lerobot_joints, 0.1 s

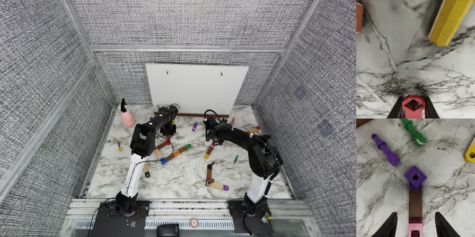R joints 26 108 72 -37 27 55, 397 -199 64, 44 -29 -85, -55 -83 0, 50. L joints -22 140 119 -69 1 -23, 437 122 15, 0 0 -100, -1 -100 0, 28. Camera -124 59 886, 64 0 -77, 0 -100 0
{"right_j1.pos": 25.7, "right_j2.pos": 107.6, "right_j3.pos": 72.4, "right_j4.pos": -37.5, "right_j5.pos": 26.5, "right_j6.pos": 55.0, "right_grip.pos": 54, "left_j1.pos": -22.5, "left_j2.pos": 140.1, "left_j3.pos": 119.2, "left_j4.pos": -68.8, "left_j5.pos": 0.6, "left_j6.pos": -22.7, "left_grip.pos": 30}

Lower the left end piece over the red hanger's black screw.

{"right_j1.pos": 25.7, "right_j2.pos": 107.6, "right_j3.pos": 72.4, "right_j4.pos": -37.5, "right_j5.pos": 26.5, "right_j6.pos": 55.0, "right_grip.pos": 54, "left_j1.pos": -22.8, "left_j2.pos": 140.2, "left_j3.pos": 119.5, "left_j4.pos": -68.9, "left_j5.pos": 0.6, "left_j6.pos": -20.3, "left_grip.pos": 27}
